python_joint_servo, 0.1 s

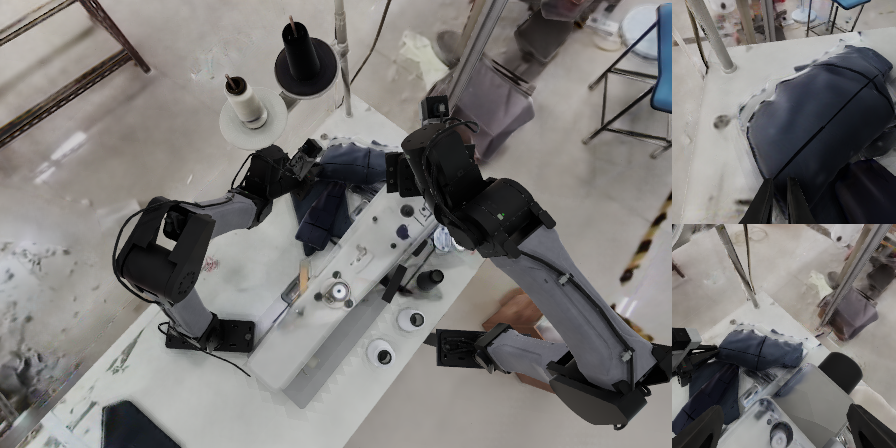R joints 41 84 93 -58 23 24, 327 -110 306, 70 10 -71, 14 -99 1, 90. L joints -21 109 47 27 21 15, 408 90 45, 57 -61 -56, -74 -67 -2, 12. Camera 48 5 890, 25 4 -97, 5 -100 -2
right.servo_j([0.713, 1.468, 1.624, -1.013, 0.407, 0.416])
right.gripper.move(0.090)
left.servo_j([-0.371, 1.910, 0.823, 0.467, 0.375, 0.270])
left.gripper.move(0.012)

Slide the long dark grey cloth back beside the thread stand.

left.servo_j([-0.374, 1.920, 0.819, 0.441, 0.372, 0.269])
left.gripper.move(0.011)
